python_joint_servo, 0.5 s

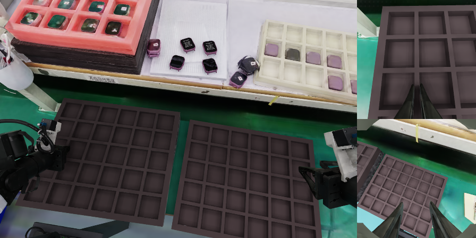R joints -15 70 74 -65 -19 -29, 289 -318 248, 54 20 -82, 34 -94 -1, 50. L joints 21 69 33 -22 12 18, 282 371 75, 57 -1 -82, 0 -100 0, 9. Camera 170 -23 699, 40 6 -92, 14 -99 0
right.servo_j([-0.260, 1.221, 1.299, -1.134, -0.333, -0.513])
right.gripper.move(0.050)
left.servo_j([0.361, 1.210, 0.584, -0.384, 0.214, 0.310])
left.gripper.move(0.009)

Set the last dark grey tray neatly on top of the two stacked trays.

right.servo_j([-0.260, 1.221, 1.299, -1.134, -0.333, -0.511])
left.servo_j([0.360, 1.206, 0.594, -0.387, 0.218, 0.310])
left.gripper.move(0.032)
